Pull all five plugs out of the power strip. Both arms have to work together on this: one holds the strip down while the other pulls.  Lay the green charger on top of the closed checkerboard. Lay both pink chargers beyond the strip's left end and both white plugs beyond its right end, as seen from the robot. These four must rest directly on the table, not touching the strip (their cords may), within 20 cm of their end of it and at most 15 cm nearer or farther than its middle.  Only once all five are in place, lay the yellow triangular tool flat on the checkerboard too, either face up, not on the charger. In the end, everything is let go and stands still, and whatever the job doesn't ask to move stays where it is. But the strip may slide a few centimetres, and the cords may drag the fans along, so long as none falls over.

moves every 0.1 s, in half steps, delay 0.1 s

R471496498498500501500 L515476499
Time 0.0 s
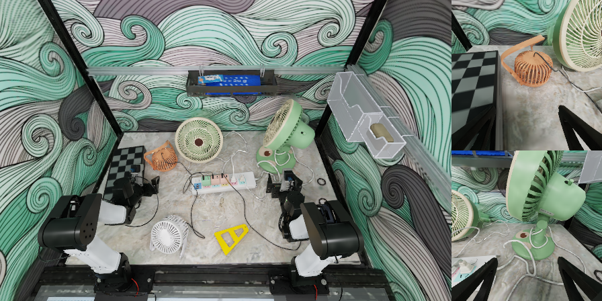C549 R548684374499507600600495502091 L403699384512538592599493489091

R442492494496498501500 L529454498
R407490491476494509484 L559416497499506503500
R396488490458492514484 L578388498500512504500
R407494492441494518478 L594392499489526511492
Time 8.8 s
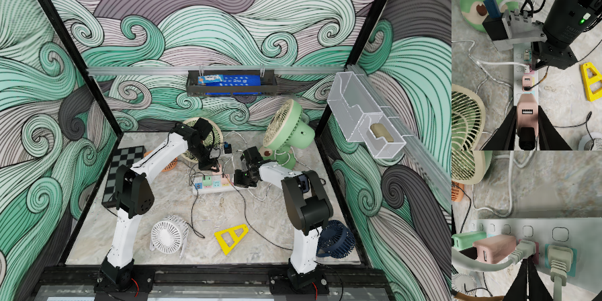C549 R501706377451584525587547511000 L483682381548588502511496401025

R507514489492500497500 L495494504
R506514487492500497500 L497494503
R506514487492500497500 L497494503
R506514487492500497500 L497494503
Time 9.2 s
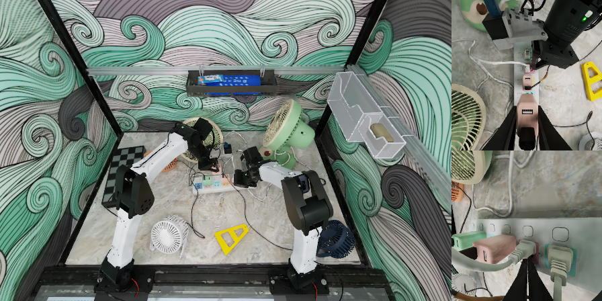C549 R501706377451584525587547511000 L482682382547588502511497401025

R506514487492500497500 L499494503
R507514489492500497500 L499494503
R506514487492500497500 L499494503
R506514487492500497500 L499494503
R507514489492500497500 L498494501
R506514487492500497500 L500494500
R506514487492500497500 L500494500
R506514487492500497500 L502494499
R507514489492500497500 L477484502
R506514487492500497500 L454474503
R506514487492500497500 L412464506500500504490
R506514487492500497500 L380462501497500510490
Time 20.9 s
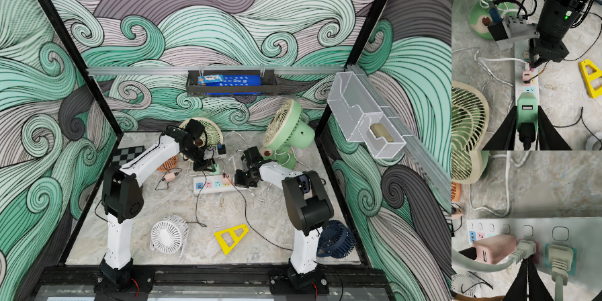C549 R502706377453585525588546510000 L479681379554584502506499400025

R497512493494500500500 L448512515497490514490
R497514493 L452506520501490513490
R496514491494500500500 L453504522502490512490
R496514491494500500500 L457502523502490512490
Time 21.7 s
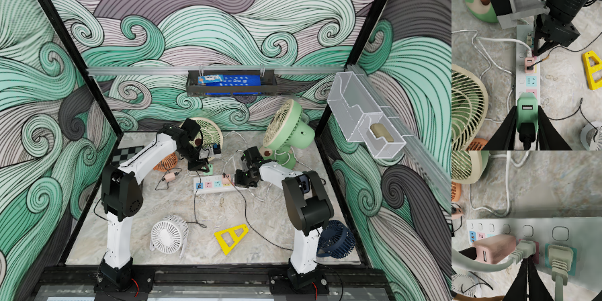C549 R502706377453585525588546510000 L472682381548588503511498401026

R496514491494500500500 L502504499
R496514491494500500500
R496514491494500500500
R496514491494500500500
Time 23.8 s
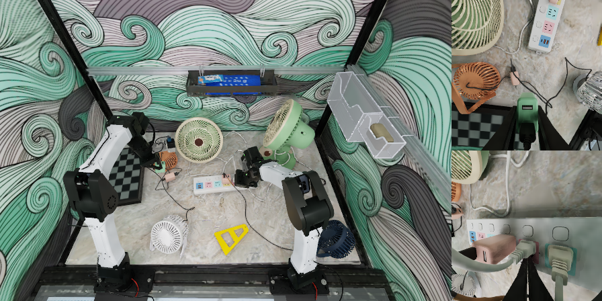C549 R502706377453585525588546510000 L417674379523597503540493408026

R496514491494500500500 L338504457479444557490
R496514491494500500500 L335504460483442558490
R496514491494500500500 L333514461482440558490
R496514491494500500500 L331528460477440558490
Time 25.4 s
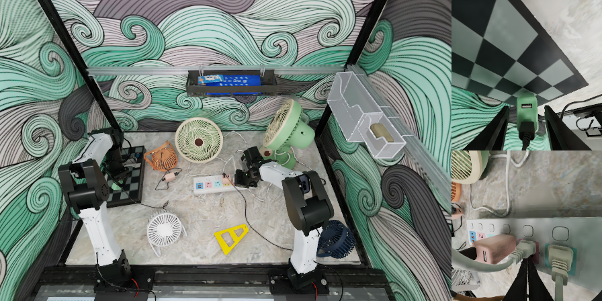C549 R502706377453585525588546510000 L372698373483596478577499437051

R496514491494500500500 L492498479495498504500
R496514491494500500500 L495494487
R496514491494500500500 L500490494
R496514491494500500500 L501488497
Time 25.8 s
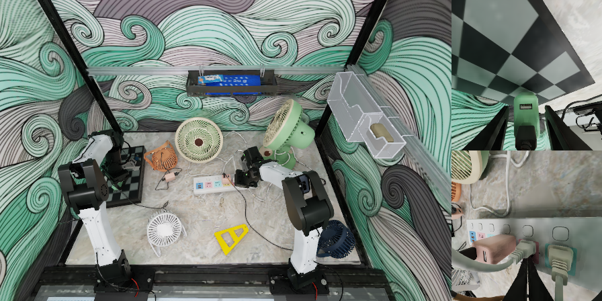C549 R502706377453585525588546510000 L371699371482595475578498437051

R496514491494500500500 L501490497
R496514491494500500500 L501492497
R496514491494500500500 L502496499
R496514491494500500500
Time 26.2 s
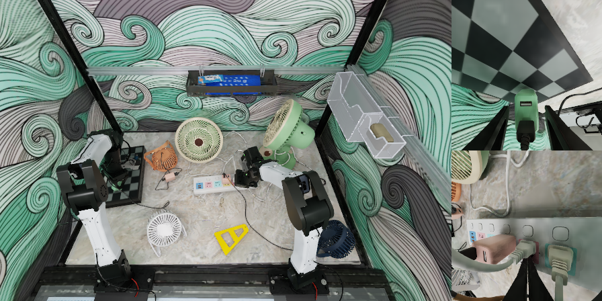C549 R502706377453585525588546510000 L371697371481595476578500437051

R496514491494500500500
R496514491494500500500
R496514491494500500500
R496514491494500500500
R496514491494500500500
R496514491494500500500
R496514491494500500500
R496514491494500500500
R496514491494500500500 L501474502
R496514491494500500500 L501446502
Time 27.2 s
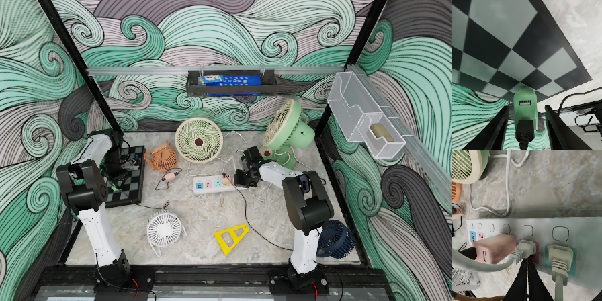C549 R502706377453585525588546510000 L371697371482595475578499438051

R496514491494500500500 L526406505514506497500
R496514491494500500500 L550384502525510493500
R496514491494500500500 L598404499524518480500
R496514491494500500500 L640424509523526465500
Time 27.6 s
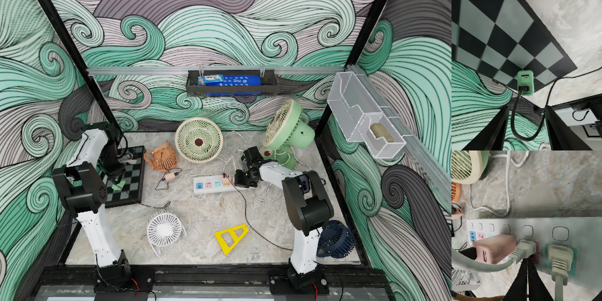C549 R502706377453585525588546510000 L375682371482597485576504436051

R496514491494500500500 L667464516515532456500
R496514491494500500500 L674492518508534448500
R496514491494500500500 L674502519510532447500
R496514491494500500500 L674500519514532446500
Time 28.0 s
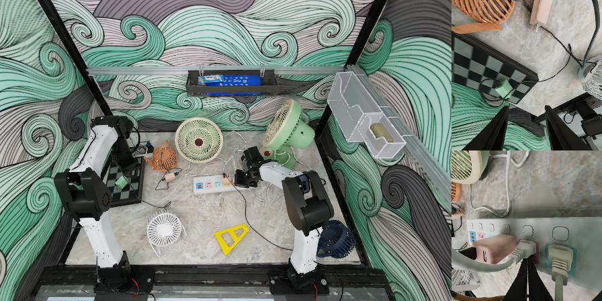C549 R502706377453585525588546510000 L400677373500600492565494424051

R496514491494500500500 L678498522522534445500
R496514491494500500500 L681496525528534444500
R496514491494500500500 L680492530532534443500
R496514491494500500500 L683488536536534442500
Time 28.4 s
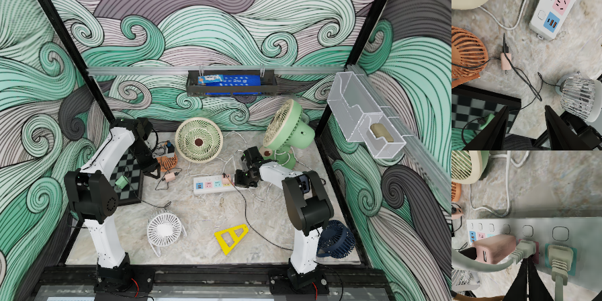C549 R502706377453585525588546510000 L425678373521598496550486414051

R496514491494500500500 L684488539536534442500
R496514491494500500500 L686486539535534440500
R496514491494500500500 L687482540535534440500
R496514491494500500500 L688482538535532440500
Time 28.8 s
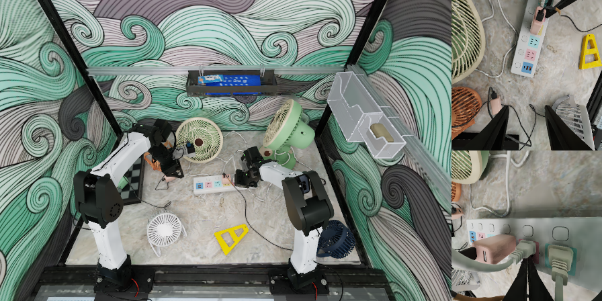C549 R502706377453585525588546510000 L451678375544590502530487406051

R496514491494500500500 L686498539532530443500
R496514491494500500500 L685518537528528444500
R496514491494500500500 L662564537522522455500
R496514491494500500500 L638600535516516464500
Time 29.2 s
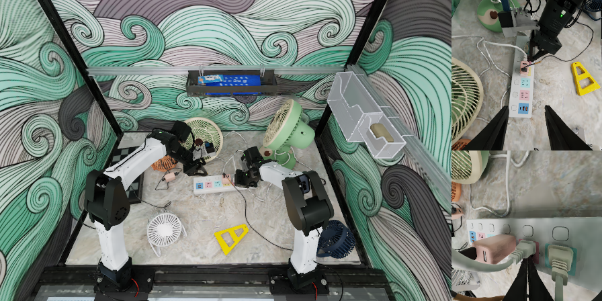C549 R502706377453585525588546510000 L476680377563578505515494401051

R496514491494500500500 L601608534512508474500
R496514491494500500500 L579598534511504479500
R496514491494500500500 L563566530513504482500
R496514491494500500500 L552544525513504482500
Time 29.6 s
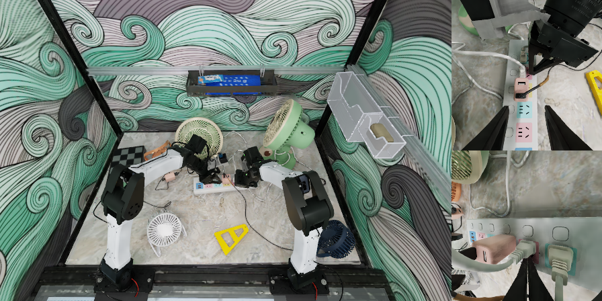C549 R502706377453585525588546510000 L486697379566575504513494401051

R496514491494500500500 L548534520511504485500
R496514491494500500500 L544538515508504488500
R496514491494500500500 L536534510507504489500
R496514491494500500500 L528526506505504492500
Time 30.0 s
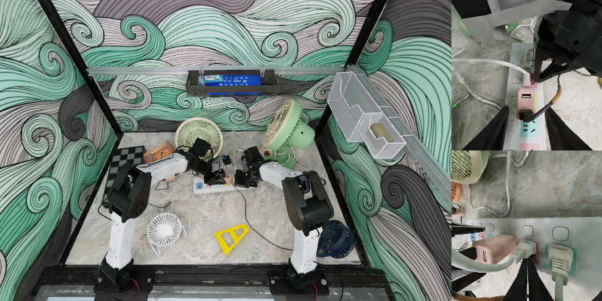C549 R502706377453585525588546510000 L491701381569573506512496401051

R496514491494500500500 L522516507505504492500
R496514491494500500500 L520512507505504492500
R496514491494500500500 L517514506503504492500
R496514491494500500500 L517514506504504494500
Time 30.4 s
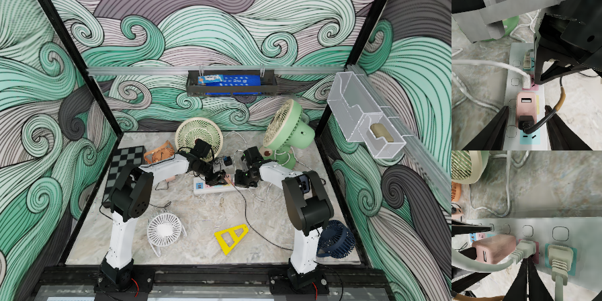C549 R502706377453585525588546510000 L491701381569572507512497401051

R496514491494500500500 L516514503502504495500
R496514491494500500500 L513508499502504495500
R496514491494500500500 L508500499
R496514491494500500500 L504496500
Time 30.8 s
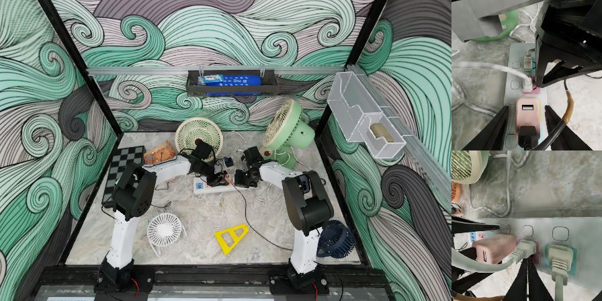C549 R502706377453585525588546510000 L493703381571571506511498401051

R496514491494500500500 L503496501
R496514491494500500500
R496514491494500500500
R496514491494500500500
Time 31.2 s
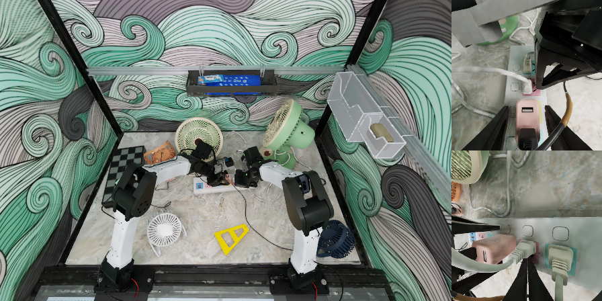C549 R502706377453585525588546510000 L493703382571570506511498401051

R509530473485500493500 L497500499500500500460
R519548454476500488500 L499500498500500500460
R540578420461502476500 L499500498500500500467
R562608387446502465500 L499500498500500500476
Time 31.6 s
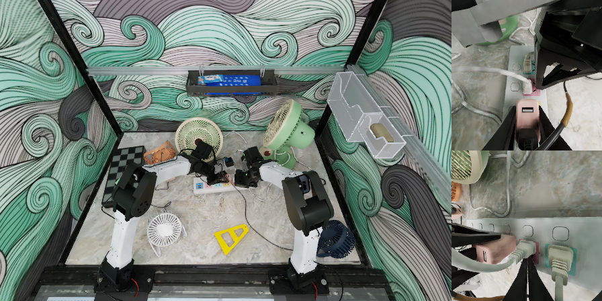C549 R502706377453585525588546510000 L493703382571570506511498401025

R582636355431504453500 L505478502505502496476
R599660328417504444500 L511456507509504490476
R609672313410504438500 L521426511516506481490
R618676299406506433500 L530396516524508474490
R616674300407506435500 L539366524531510465490
R616674300407504435500 L547336529538514458490
R616674300407504435500 L545318528536512461490
R616674300407504435500 L543298529533512464490
R605656319415504440500 L528296524521506477490
R594640336424504447500 L515300518511502489490
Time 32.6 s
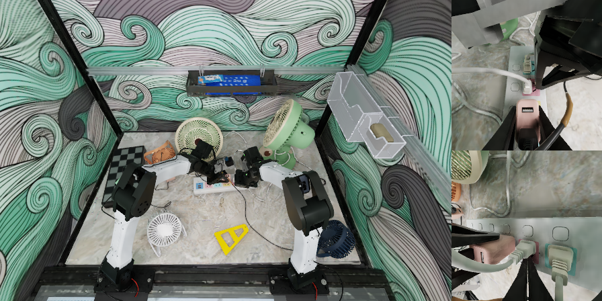C549 R502706377453585525588546510000 L494698383572569506510497401026

R572612370439502459500 L503334507506500498490
R551582404454502470500 L478410483488498513490
R532554437469500482500 L473470474483498517490
R513532467484500491500 L477492479488498513490
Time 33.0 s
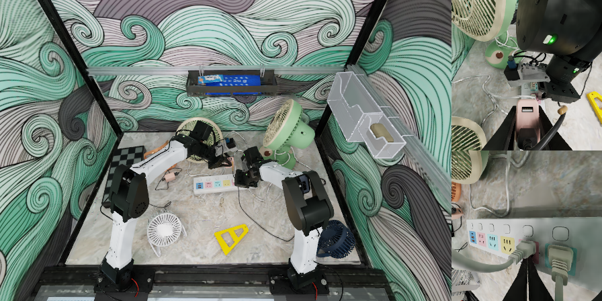C549 R502706377453585525588546510000 L496676385574567507510500400026

R504520481490500495500 L483500489495498508490
R495512493494500500500 L489496498498498507490
R496514491 L492494501
R496514491494500500500 L493492503
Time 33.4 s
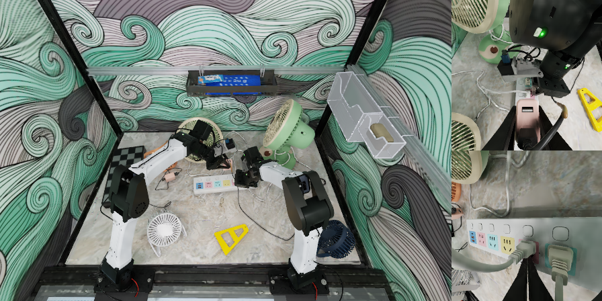C549 R502706377453585525588546510000 L494678383572570504510496401026

R496514491494500500500 L496490506
R496514491494500500500 L498490507
R496514491494500500500 L500490506
R496514491494500500500 L501494504
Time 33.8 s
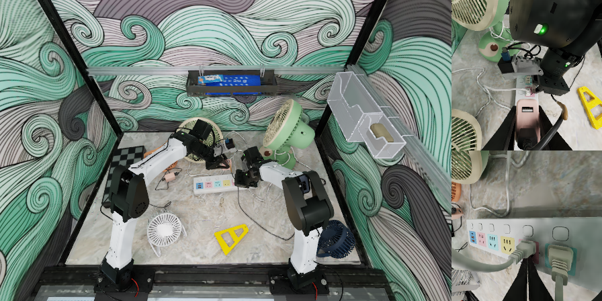C549 R502706377453585525588546510000 L494677383571571505511497401026

R496514491494500500500
R496514491494500500500
R496514491494500500500
R496514491494500500500
R496514491494500500500
R496514491494500500500
R496514491494500500500
R496514491494500500500
R496514491494500500500
R496514491494500500500 L481504496496492506490
R496514491494500500500 L463510493493486515490
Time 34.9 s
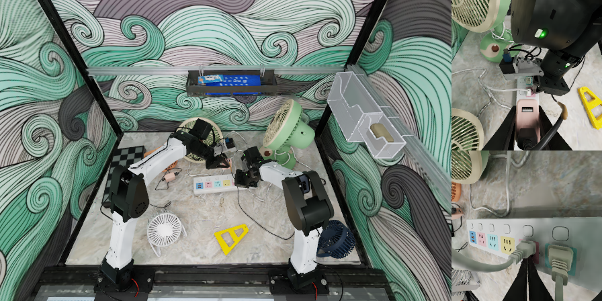C549 R502706377453585525588546510000 L494676383571571506511498401026

R496514491494500500500 L430518486484474530490
R496514491494500500500 L403522475475464542490
R496514491494500500500 L381518468472456549490
R496514491494500500500 L368514467469452554490
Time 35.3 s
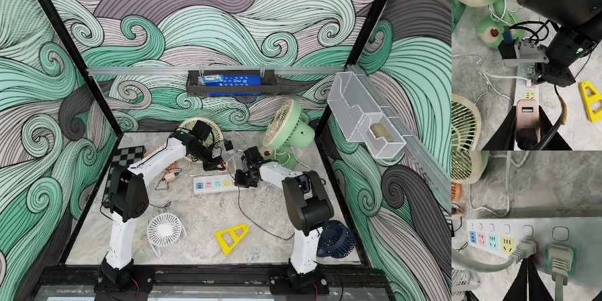C549 R502706377453585525588546510000 L486681382558581507522493403026

R496514491494500500500 L364512464468450557490
R496514491494500500500 L364516462468450557490
R496514491494500500500 L364512464469450559490
R496514491494500500500 L364510464469448559490
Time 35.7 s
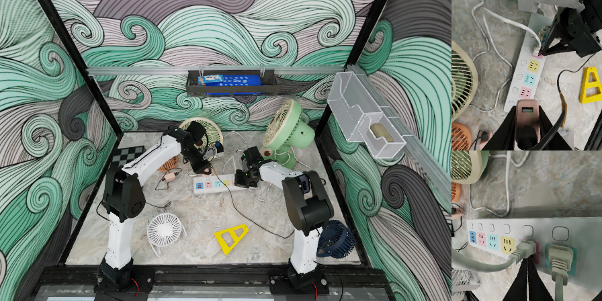C549 R502706377453585525588546510000 L469685379533594504544488411026

R503490492497500499500 L362512465469448559490
R511466494500500500500 L360526459466448562490
R523420487 L354556455464450563490
R535376480502500499500 L352576454463452561490
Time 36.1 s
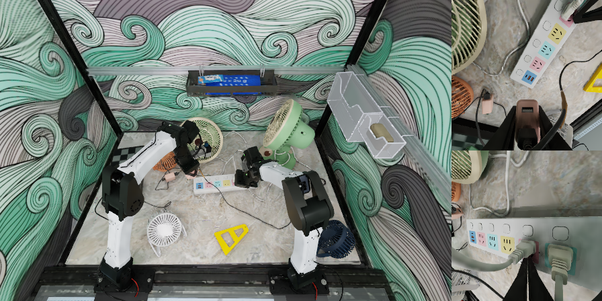C549 R503706375454586522589545509000 L452686377509600499565493424026

R538354494524502489514 L374600456471464547490
R535340519550504479511 L397618460477474536490
R524368534566506471519 L432604472485486523490
R516400541572506464510 L460576490497492514490
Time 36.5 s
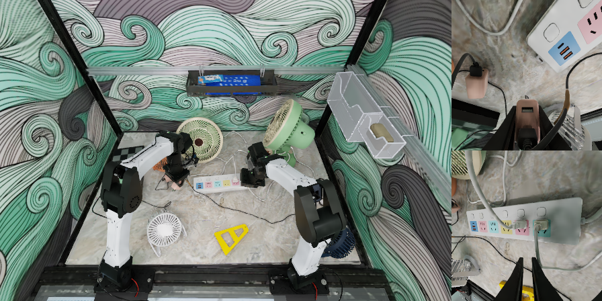C549 R510692371466590529594532510016 L437702371493599485576496435026

R512434543573508462516 L475552501501494508490
R514444553576510463511 L479546495499494509490
R511434562573510472511 L479532491497494508490
R504418571570510482505 L478524487495494508490
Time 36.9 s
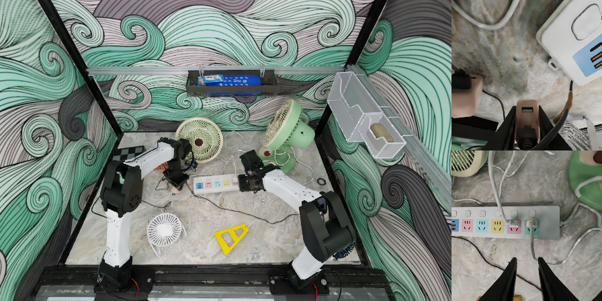C549 R513696368488588546599505516034 L436708373493599489576498435026

R497408570561508496500 L477518483493494509527
R490410559549506505500 L476516481491494510527
R487412550538504511500 L474514478489494511524
R484416542534502515500 L474514478489494511500
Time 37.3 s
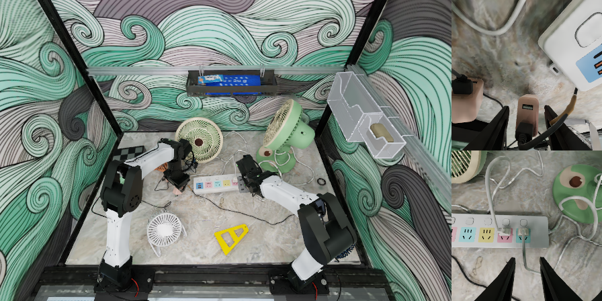C549 R515695372497582557599495514036 L436708374493599491576499435051

R481420539532500516500 L479514478491496510500
R480420538530500516500 L484510480492496507500
R482428532527500513500 L491504486493498505500
R487448527519500510500 L497500493
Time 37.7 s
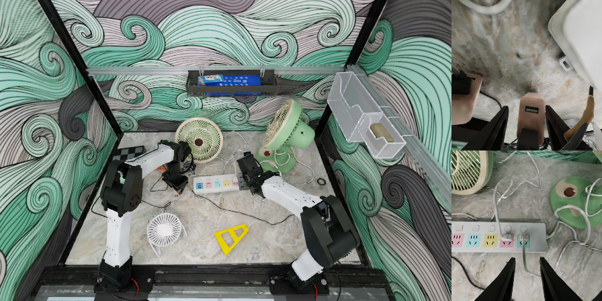C549 R514689374494577563599497513036 L434710371490599487578500437052

R488468519511500507500 L499498496
R490482514506500504500 L500496500
R494492507 L501496504
L501496504
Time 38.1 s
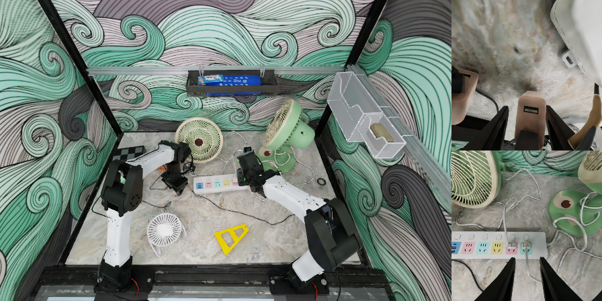C549 R512685377492573568599499513036 L433711370489598485578499437052

R499504498 L501496504
R499504498 L502496506
R499504498 L503496503
R499504498 L503496503
R499506498 L503496503
R501506497 L503496503
R501506497 L503496503
R501506497 L503496503
R501506497 L503498501
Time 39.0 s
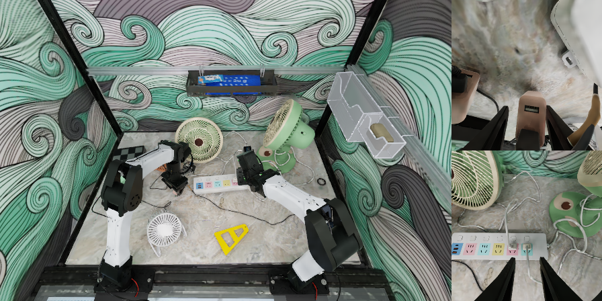C549 R512684377491573568599499513036 L433710371489598486578500437052

R501506497
R502504499
R500504500
R500504500 L500472500
L500444500
L504398500503502497500
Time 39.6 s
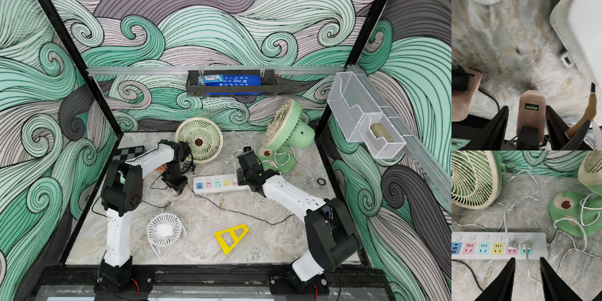C549 R512685377492573567599499513036 L434708372489598486578500437052

L507364497502504495500
L530366495509518479491
L555378494516530464491
L575422489521540454486
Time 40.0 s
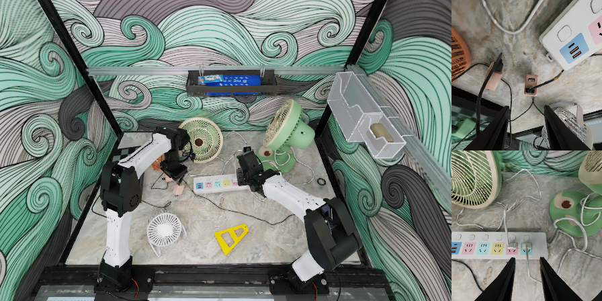C549 R512685377492574567599499513036 L437690375495600492575498434044

L589454498524546446491
L601482507529550442487
L609496516532552439491
L612498526537552435487
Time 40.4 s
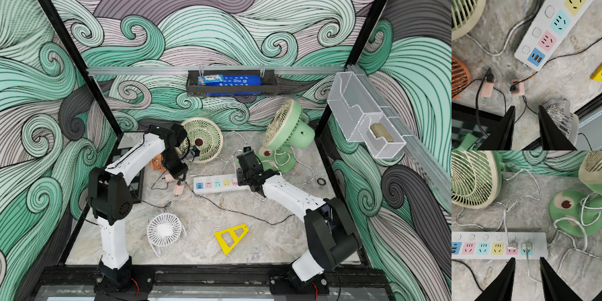C549 R512685377492574567599499513036 L447687372517598498560488421027

L617492533542552431492
L620484534545552427487
L622476535547552427491
L629480535549554426491
